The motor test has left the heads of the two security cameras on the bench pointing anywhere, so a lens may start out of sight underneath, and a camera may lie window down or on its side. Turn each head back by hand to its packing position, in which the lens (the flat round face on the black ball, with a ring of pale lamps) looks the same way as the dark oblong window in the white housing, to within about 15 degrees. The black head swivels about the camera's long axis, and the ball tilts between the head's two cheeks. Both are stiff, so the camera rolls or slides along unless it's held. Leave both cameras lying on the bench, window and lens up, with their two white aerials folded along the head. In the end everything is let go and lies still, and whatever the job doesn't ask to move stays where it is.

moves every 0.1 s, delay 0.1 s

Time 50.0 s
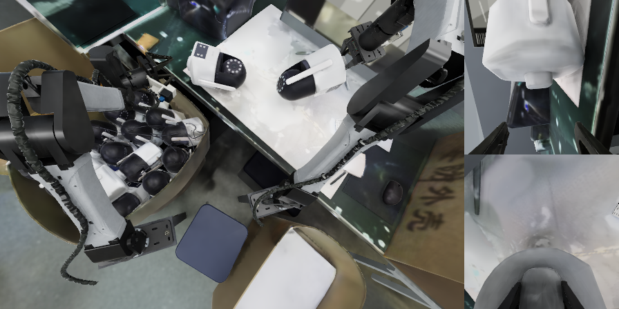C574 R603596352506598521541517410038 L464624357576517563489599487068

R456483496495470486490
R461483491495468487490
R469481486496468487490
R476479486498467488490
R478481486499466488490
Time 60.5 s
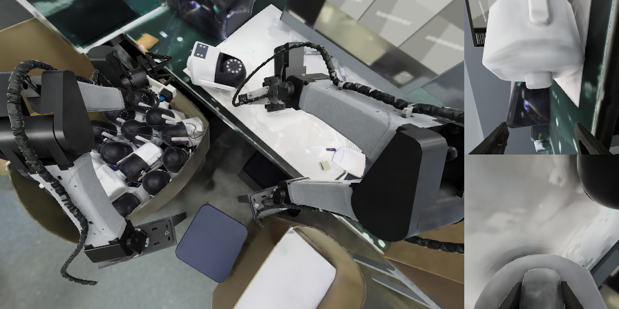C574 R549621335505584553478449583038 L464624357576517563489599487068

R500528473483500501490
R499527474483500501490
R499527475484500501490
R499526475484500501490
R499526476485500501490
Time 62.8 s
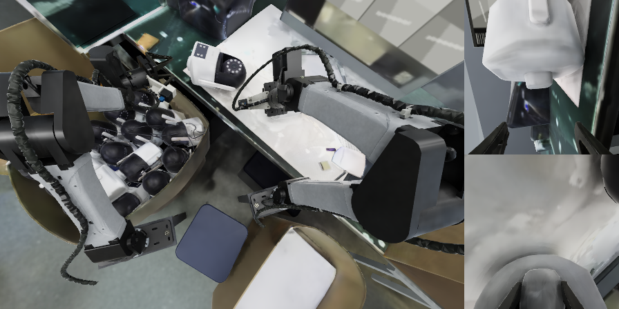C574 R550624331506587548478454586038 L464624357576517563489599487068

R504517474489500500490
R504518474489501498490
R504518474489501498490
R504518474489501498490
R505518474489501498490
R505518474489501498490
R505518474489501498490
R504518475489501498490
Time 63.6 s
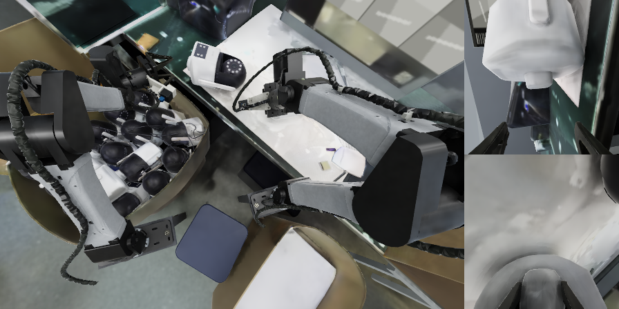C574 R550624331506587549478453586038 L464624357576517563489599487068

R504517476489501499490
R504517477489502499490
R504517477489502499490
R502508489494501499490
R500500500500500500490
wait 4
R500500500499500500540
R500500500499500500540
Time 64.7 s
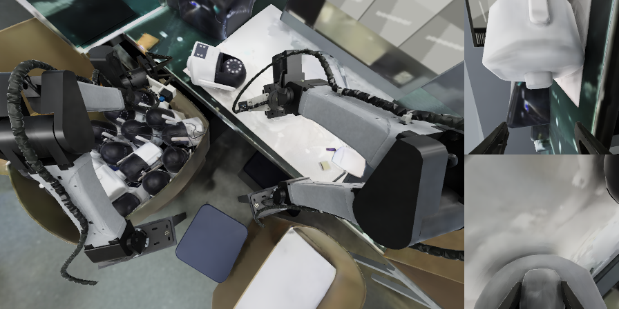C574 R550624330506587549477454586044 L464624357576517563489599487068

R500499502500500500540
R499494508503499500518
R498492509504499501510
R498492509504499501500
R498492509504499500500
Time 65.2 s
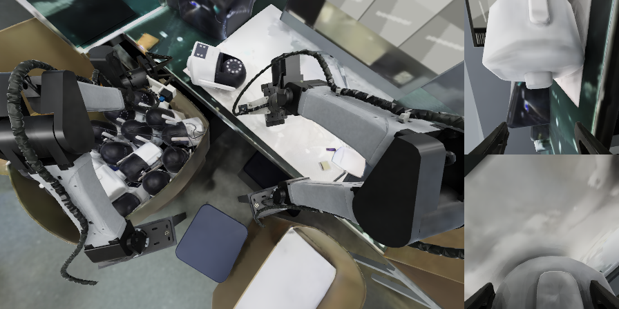C574 R550626327507589544478458588092 L464624357576517563489599487068

R498493508504499500500
R499493507504499500500
R499494506
R493475493
R486456481
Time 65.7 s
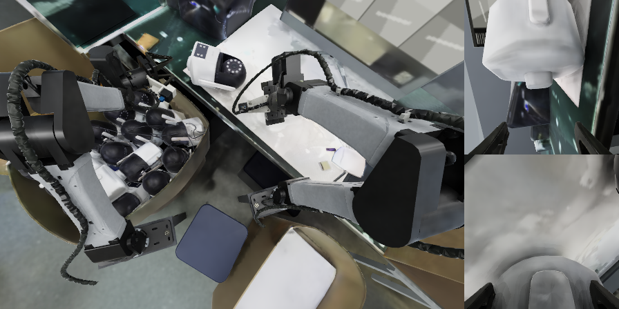C574 R550625329507588547478455587092 L464624357576517563489599487068

R489441473500508505500
R495438468497516510500
R511463476492528516500
R518487484488535522500
R524504493486540526500
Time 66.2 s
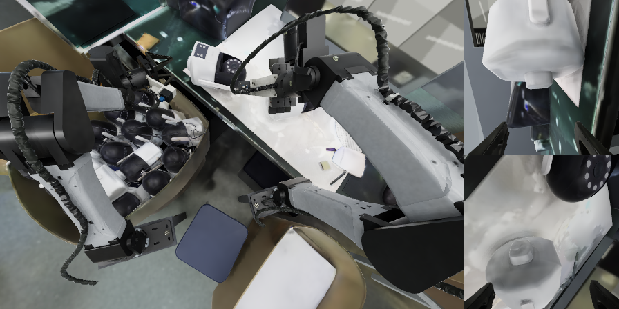C574 R547601326502585553495447585092 L464624357576517563489599487068

R523507501488542529500
R520504506491542530500
R519501509493542531500
R519499510494542532500
R520498510494542532500
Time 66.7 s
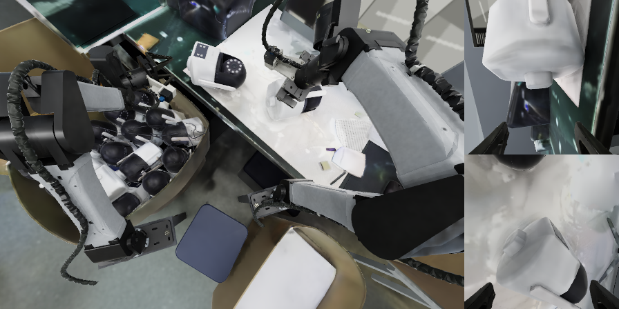C574 R559600330499589545554463576092 L464624357576517563489599487068

R521498510495542533500
R522497509495542533500
R524497509495542533500
R525496509495541533500
R526496508495541534500 L519491487492500496500
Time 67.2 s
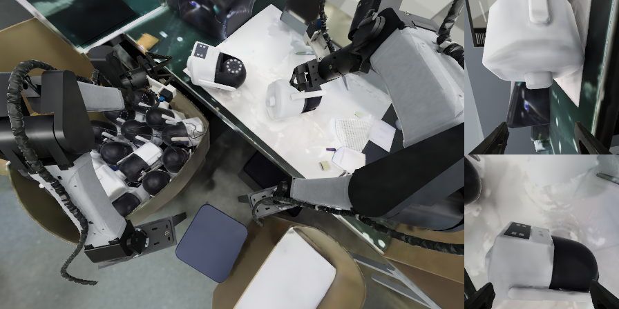C574 R572598337491589546593491535092 L464624357576517563489599487068

R527497506495541535500 L539481474485500493500
R528496504496541535500 L553474460478499490500
R530496504496540535500 L560463456478499489500
R531494503497540536500 L554467453476497489500
R533494503497539536500 L547478451473495490500
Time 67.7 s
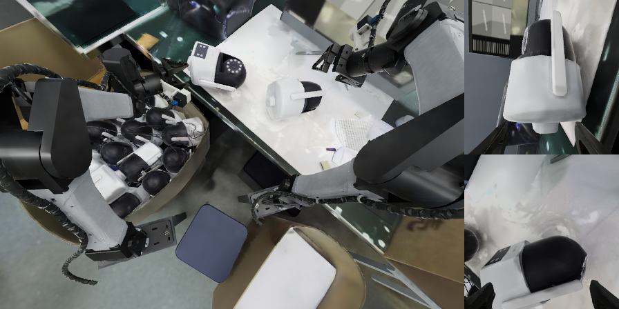C574 R588595340484585551594528482092 L481617344579522558497595468068

R533499501498537539500 L550488455468494489500
R533504501498535541500 L556492460466493489500
R524519502500526542500 L563494472465493489500
R516530505503517541500 L565496479465493489500
R503538506507507537500 L566498486466492489500
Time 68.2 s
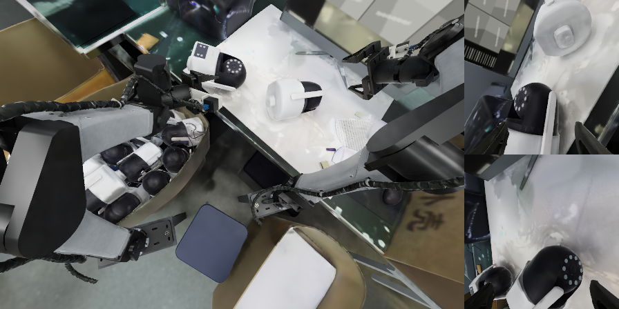C574 R606597340475576560557562446092 L506611326582531548508577437068

R496543506510500534500 L566495491469491490500
R491544503514497532500 L561502496473491492500
R490542501517495530500 L554514498476491494500
R489539494521496529500 L541533505482492497500
R489535491525497529500 L532541510487493498500
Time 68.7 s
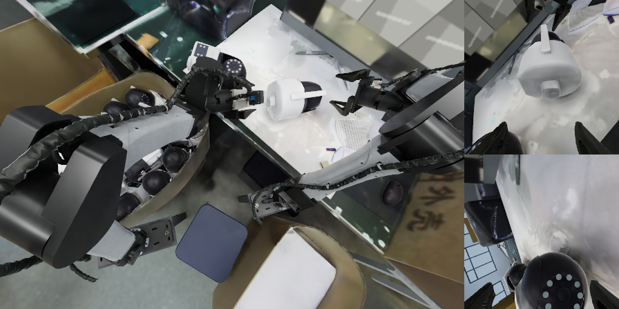C574 R608614341453558567527582449092 L532608321584536540517554417068

R490520493520498521500 L518529512494494499500
R492505498515498512500 L509510511499496498500
R493493501511498505500 L505491509504497497500
R493492501508498503500 L505486509505498497500
R491495499505498504500 L504488508505499497500
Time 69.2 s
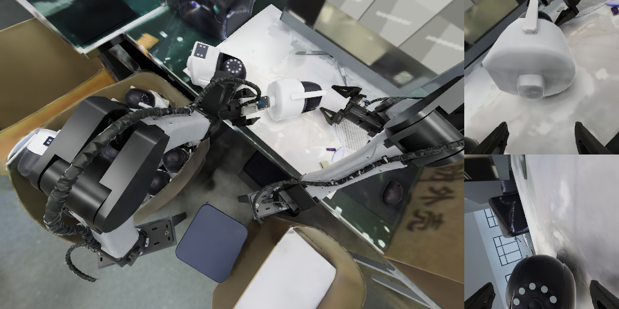C574 R608624339443533576509594466092 L539621321582543539521541411068

R490497498503498504500 L504489507504499498500
R492499497501499503500 L504491505504499498500
R495500497 L503496502
R497500498
R499498500
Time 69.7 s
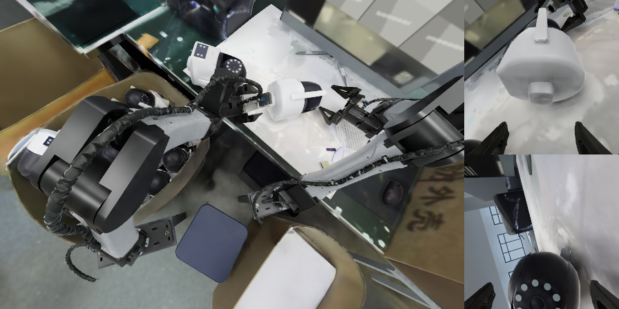C574 R607623338442529576506595469092 L540618323582539542523544413068

L500503499
L499503499
L499503499
L499503499
L499503499
L499503499
L499503499
L499503499
L499503499
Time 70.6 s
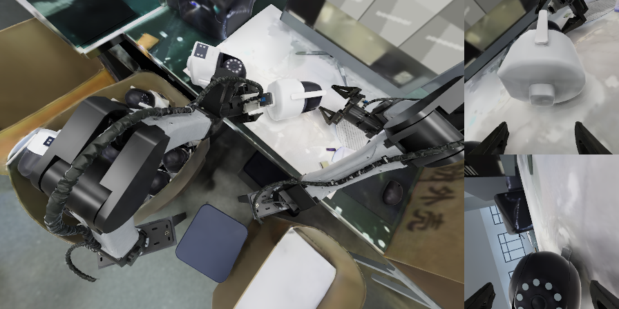C574 R606623338442528576507595470092 L540617323582538542523545414068

L499503499
L499503499
L499503499
L499503499
L499503499
L499503499
L508509505499501501500
L516515510
L521515514500502500500
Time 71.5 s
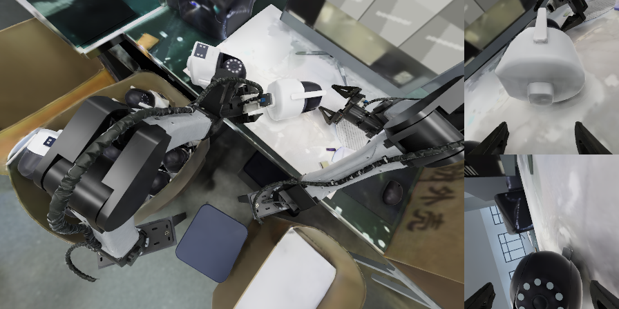C574 R606622338442528576506595469092 L540618323582539542523544413068

L522507513
L519498512503501499500
L517493511503501499500
L515493510503500499500
L511494507
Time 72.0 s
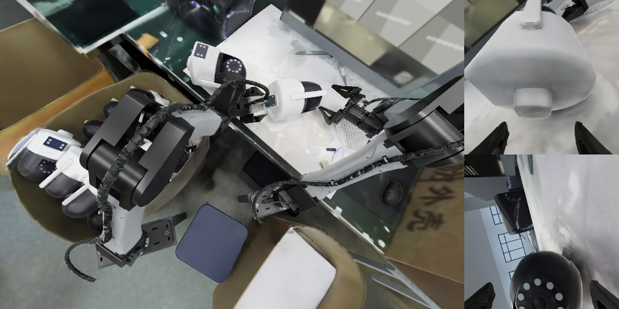C574 R606622338442528576506595469092 L547626327583540539521543412068

L510496506
L510496507
L511495508
L512495508
L510495506
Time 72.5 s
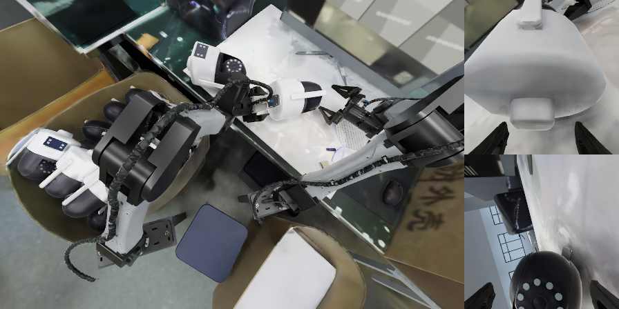C574 R606622338442529576506595469092 L550627329583540539520544412068

L508494505
L506493504
L505492505
L505492505
L505492504
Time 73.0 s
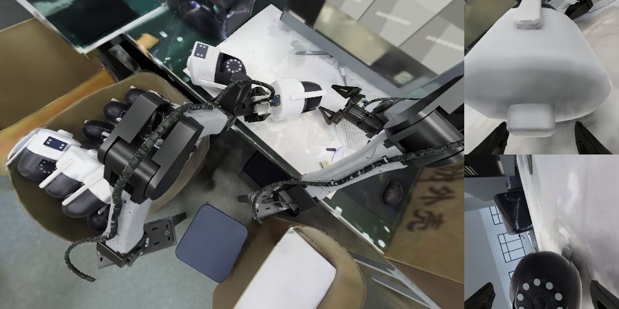C574 R606622338442529576506595469092 L551628329582541539520544412068

L504494503
L502497501
hold
hold
hold
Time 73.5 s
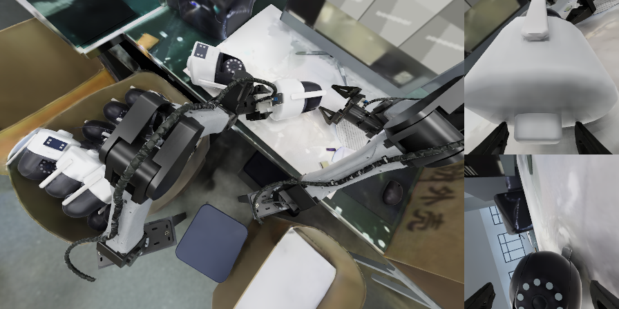C574 R606622338442529576506595469092 L552626330583539540521545413068

L500499500499500500460
L500498500499500501460
L501498500499500501475
L501499499499500501485
R495503499500498501500 L500499499500500500485
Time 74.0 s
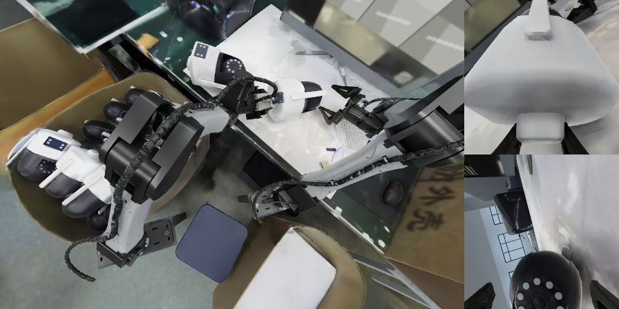C574 R606622338442529576506595469092 L552626330582540540521544413040

R490506498500497502500 L500499499500500500485
R485507498500495502500 L499505497498500502490
R484507499500494503500 L498510495497500503490
R484507499500493503500 L498513494496500503490
R490506499500495503500 L498513494496500503490
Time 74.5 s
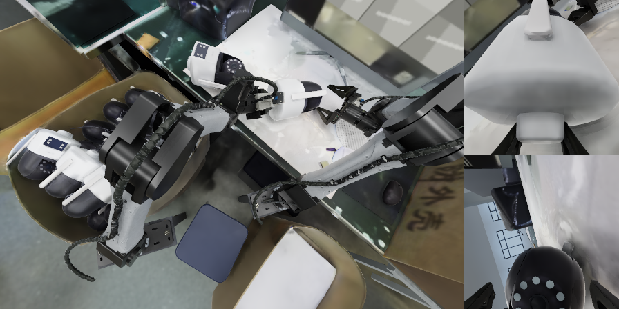C574 R603623338439529574507595469092 L552626330582540540521544413040

R493506501501496503500 L497516493495500504490
R494505501501496503500 L497519492494500505490
R493504502501496503500 L496522491493500505490
R492504503501495504500 L496524490493500506490
R491504502501496504500 L495527489492500506490
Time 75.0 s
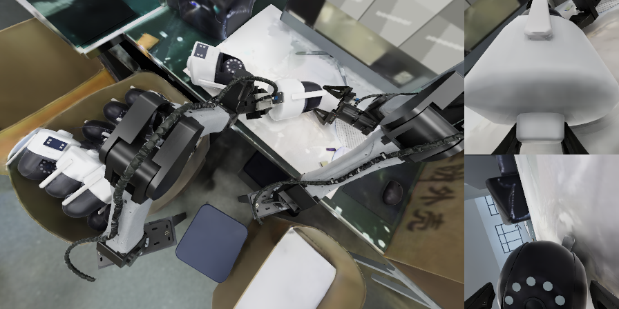C574 R599624338434529569508594468092 L552626330582540540521544413040

R494504502501497504500 L495527489492500506490
R497504501501498503500 L495527489492500506490
R499503501501499503500 L496527489492500506490
R499503501501499503500 L495527489492500506490
R499503501501500504500 L496527489492500506490
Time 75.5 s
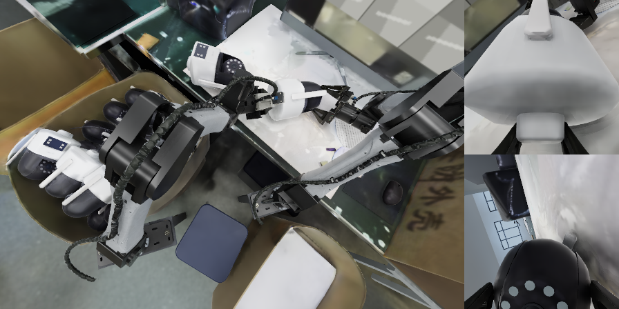C574 R597624338432528567509595469092 L552626330582540540521544413040

R499503501501500504500 L496527488492500506490
R499503501500500503500 L496526489492500506490
R500502501 L496525489493500506490
L496525489493501506490
L496525489493501506490
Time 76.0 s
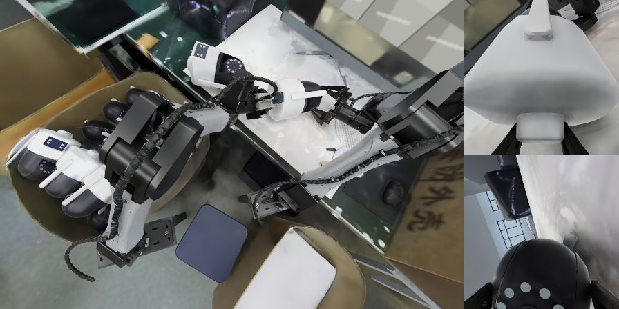C574 R597624338431526567506595469092 L552626330582540540521544413040

L496525489493501506490
L496525489493501506490
R497501501499499501492 L496525489493500506490
R493501501498498502492 L496525489493500506490
R494502501497498502494 L496525489493501506490
R494502500498499502494 L496525489493501506490
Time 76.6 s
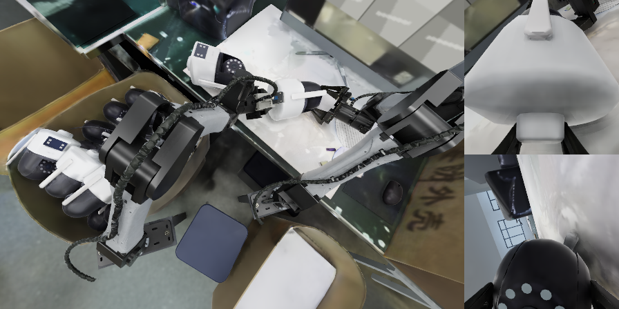C574 R597624338430526567505595469090 L552626330582540540521544413040

R495502496490499500494 L497525485500501508490
R496501491483499498504 L498525480508502510490
R496501487476499496500 L499526476515502511490
R497501483470499496500 L500525474520503513490
R497501481467500495500 L500526474522504514490
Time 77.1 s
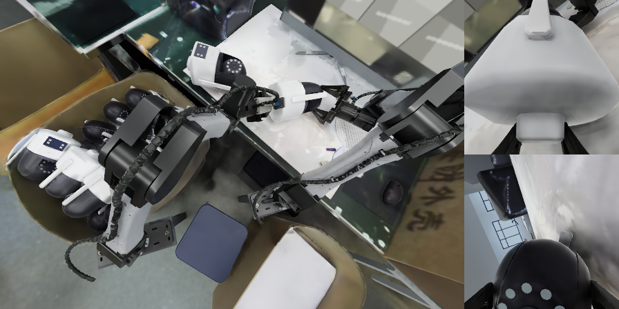C574 R597624338430531564508593464090 L552626329581538544522550416040

R497501479466500496500 L500526474522505515490
R497502477465501496500 L500526474523506516490
R497503476465501496500 L500527473524506517490
R497503476464502496500 L500528472524506517490
R497503475464502496500 L500528472523506517490
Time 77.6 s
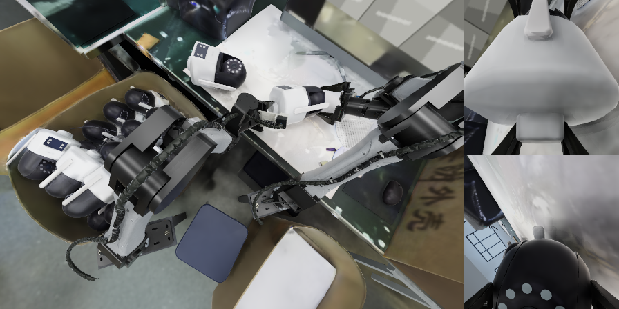C574 R598623334432554550517578439090 L554626325578528556519575436040

R497503475464503496500 L501529473523507517490
R497504474465503495500 L502531473523507517490
R497504475465503495500 L502532473523507517490
R497504476467503496500 L502532474522507517490
R496504479473503498500 L501532477516506516490
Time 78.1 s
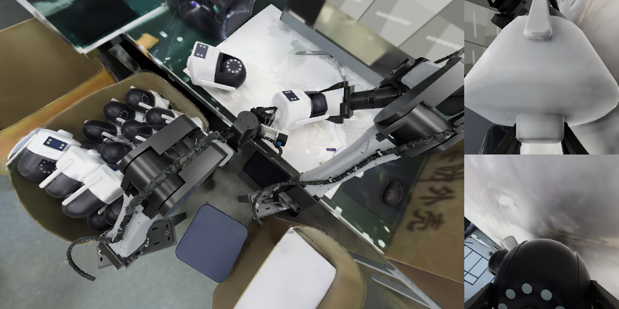C574 R599622329439574527523549416090 L555626319576514564510594467040

R498505482478503498500 L501532480512506515490
R501505484481503497500 L501533481509506514490
R503506486482503496500 L501534481508506514490
R505506487483503495500 L501534481508505514490
R506506489485503495500 L500534482506505513490
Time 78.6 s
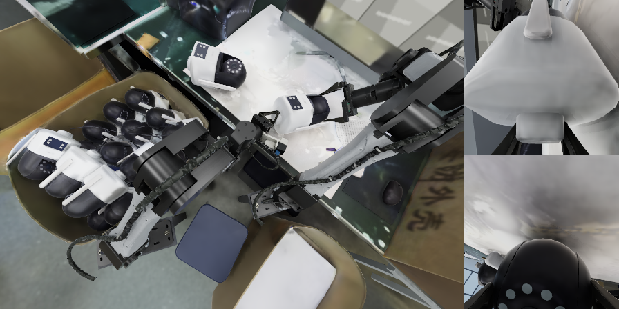C574 R600622326442581514524533409090 L556625316576507565504599485040

R505506491488502496500 L499534484502504512490
R504506493491502497500 L499534486499504511490
R504505494494502497500 L498534487496504511490
R503505495495502497500 L498534488495504510490
R503505495495502498500 L498534488495504510490
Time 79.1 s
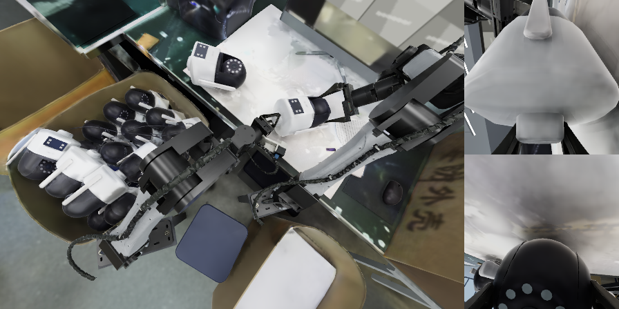C574 R600622325444583507525525406090 L556626315576502565501600495040

R503505495495502498500 L498534488494504510490
R502504497496502498500 L498531490494503509490
R502504498497502499500 L498532490493503508490
R501503498 L498532491492503508490
R501503498 L498532491491503507490
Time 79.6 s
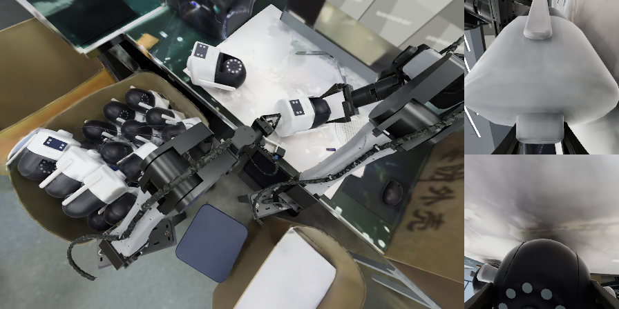C574 R601622324445583505524522406090 L556625315576502565499600499040

R501503498 L498532491491503507490
R508500500499501497514 L498532491491503507490
R514496502499502496500 L498532491491503507490
R526492504506501491500 L498532491491503507490
R534486504515498488500 L498532491491503507490
R532480503521488487500 L498532491491503507490
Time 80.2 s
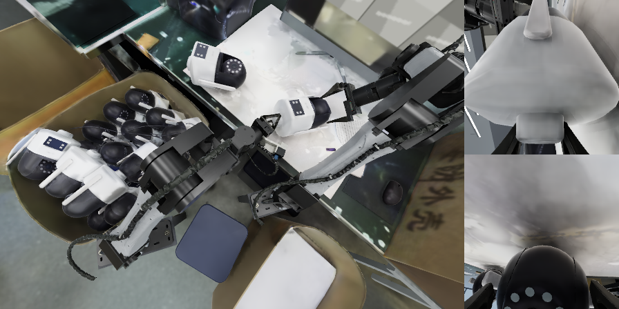C574 R604623325449586505524520405092 L556625315576502565499600499040

R531473502526478486500 L498532491491503507490
R521468503525467486500 L498532491491503507490
R513465504524460486500 L498532491491503507490
R507465503521457487500 L498532491491503507490
R501467497518456488500 L498532491491503507490
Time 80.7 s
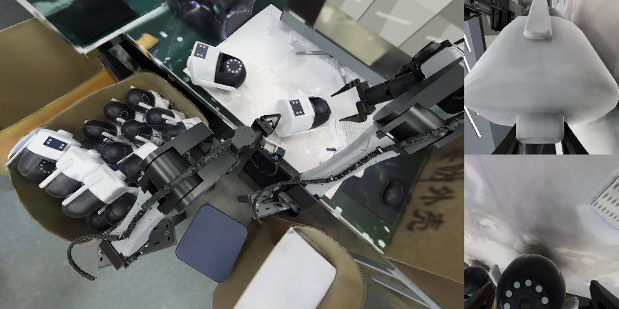C574 R614619326459590513550534420092 L556625315576502565499600499040

R496469496516455489500 L498532491491503507490
R492470496515454489500 L498532491491503507490
R491469496515454489500 L498532491491503507490
R491469496516454489500 L498532491491503507490
R490468496516454488500 L498532491491503508490
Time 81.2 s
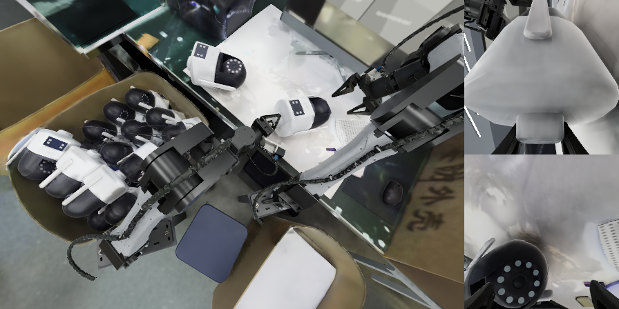C574 R613615327464593507584536459092 L556625315576501565499600499040

R490468496517454488500 L498532491491503507490
R488470496517454488500 L498532491491503507490
R487473495516454489500 L498532491491503507490
R491480495512465492500 L498532491491503508490
R496485498509477495500 L498532491491503508490
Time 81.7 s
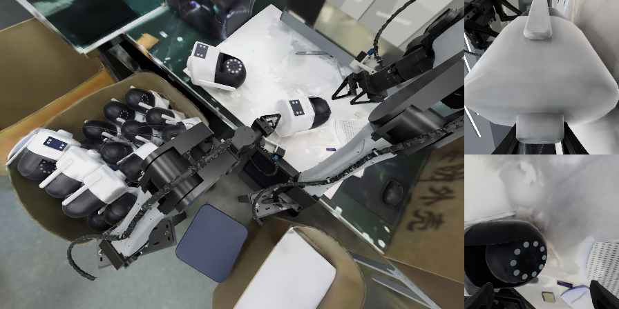C574 R609608326472596504596527510092 L556625315576501565499600499040

R499488499507486497500 L498532491491503508490
R499489499506491498500 L498532491491503507490
R499489499506493498500 L498532491491503508490
R498489499505495499500 L498532491491503508490
R498489499505496499500 L498532491491503508490
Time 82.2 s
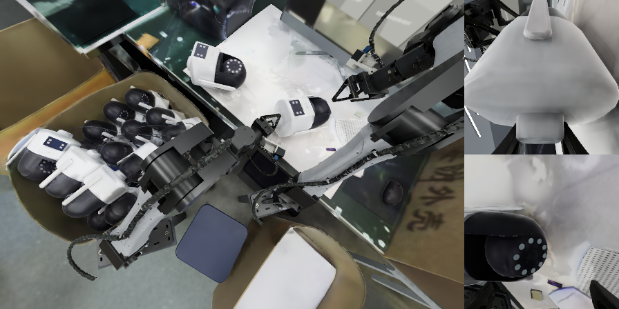C574 R609607326474597504594524524092 L556625315576501565499600499040

R499491500504498499500 L498532491491503508490
R499495500 L498532491491503507490
L498532491491503507490
R499502501 L498532491491503508490
R499501501 L498532491491503508490
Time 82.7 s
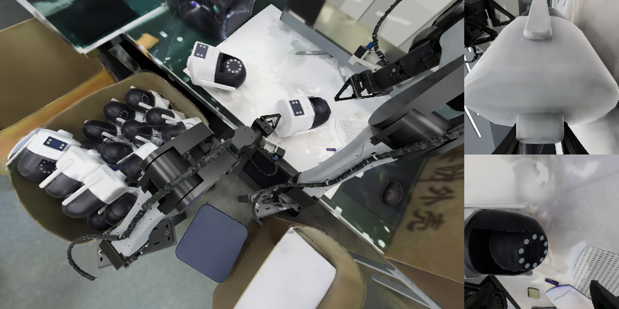C574 R609604325476597506594521528092 L556625315576501565499600499040

R499501501 L498532491491503508490
L498532491491503508490
L498532491491503508490
L498532491491503508490
L498532491491503508490
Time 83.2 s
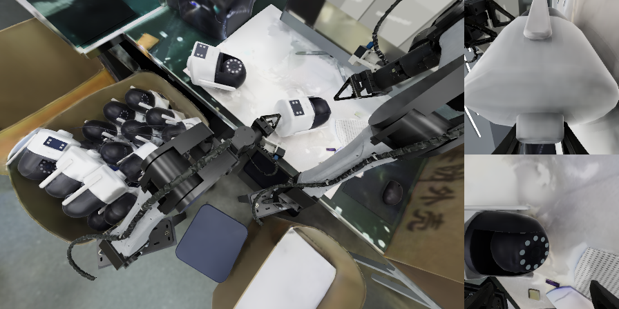C574 R608604326475597507593522528092 L556625315576501565499600499040

R498504501498500502460 L498532491491503508490
R496506502496499503460 L498532491491503508490
R496510502496499503460 L498532491491503507490
R496513501496499503473 L498532491491503508490
R495517501497499502482 L498532491491503508490
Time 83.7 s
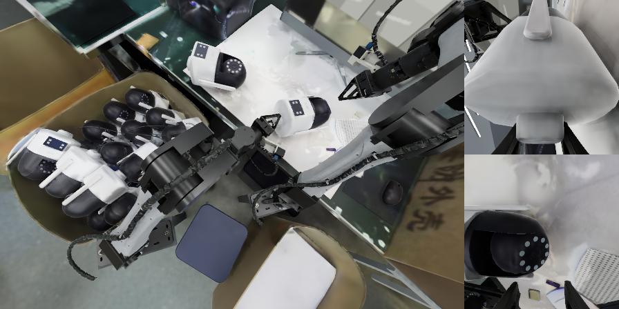C574 R608605326474596506593523528038 L556625315576501565499600499040

R493521501497499502495 L498532491491503508490
R493526503 L498532491491503508490
R493526505 L498532492491503508490
R493521505 L498532492491503508490
R493514504 L498532491491503508490
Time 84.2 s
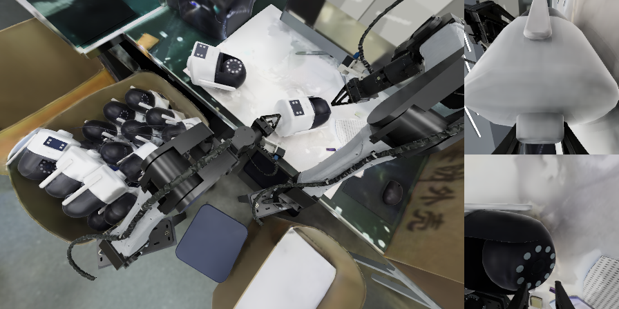C574 R605613325472596502592527528027 L556625314576501565499600499040

R488506495497500502500 L498532491491503508490
R479504484491499507500 L498532491491503508490
R471503479487499512500 L498532491491503508490
R464503475485498515500 L498532492491503507490
R461502474483498513500 L498532491491503508490
R459501473482498510500 L498532491491503508490
R458500472481499508500 L498532491491503508490
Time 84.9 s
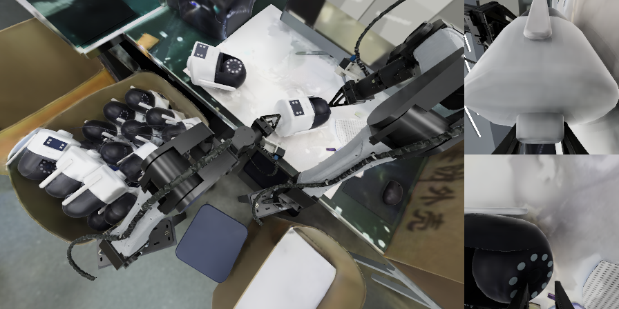C574 R605615326473596504593524528026 L556626314576501565499600499040

R457501472480499506500 L498531491491503508490
R459504472480499505500 L498532491491503508490
R466507473481499503500 L498532492491503508490
R475508475482499499500 L498532491491503508490
R478510475483500498500 L498532491491503508490
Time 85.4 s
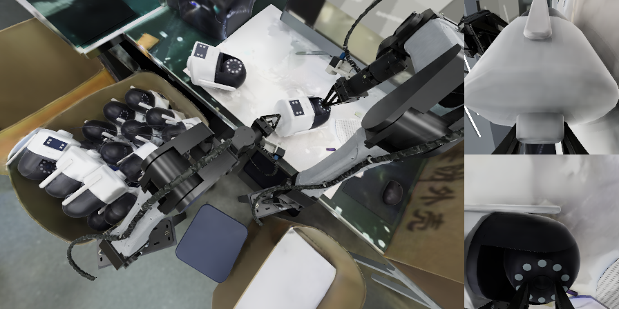C574 R597613324476597498593524528026 L556626314576501565499600499040

R480511476483500497500 L498532491491503508490
R482513477484500496500 L498532491491503508490
R484514479484500495500 L498532492491503508490
R486515480485500495500 L498532492491503508490
R487516481485500494500 L498532491491503508490
